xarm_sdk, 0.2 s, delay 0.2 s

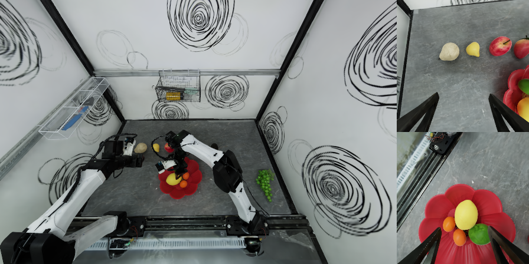R 233 69 117, -35 33 -88, 81 57 -11, 81. L 301 286 151, 59 -6 -81, -10 -100 0, 85. Camera -57 -60 799, 64 -1 -77, -1 -100 0
right.set_servo_cartesian([232.5, 68.5, 116.8, -173.0, -28.0, 121.8])
right.set_gripper_position(763)
left.set_servo_cartesian([301.1, 286.0, 151.3, 179.8, -36.4, -5.4])
left.set_gripper_position(796)

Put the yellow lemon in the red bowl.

right.set_servo_cartesian([238.1, 66.8, 125.1, -174.6, -28.2, 122.0])
right.set_gripper_position(766)
left.set_servo_cartesian([301.2, 286.0, 151.4, 179.8, -36.4, -5.4])
left.set_gripper_position(800)
